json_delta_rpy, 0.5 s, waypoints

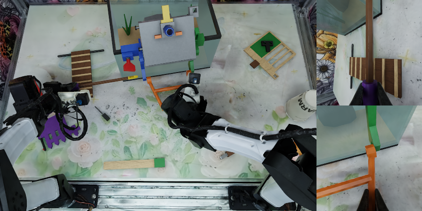R 326 -80 67, 81 -4 -58, -9 -99 -6, 10. L 344 301 74, 71 -39 -59, -68 -13 -72, 20. Camera -1 3 844, 34 2 -94, 1 -100 -2

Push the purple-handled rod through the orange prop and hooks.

{"right": {"position": {"x": 8.1, "y": 1.6, "z": -1.9}, "rotation": {"roll": 0.0, "pitch": -0.2, "yaw": 0.0}, "grip": 0.00}, "left": {"position": {"x": -0.1, "y": -0.2, "z": 0.0}, "grip": 0.00}}
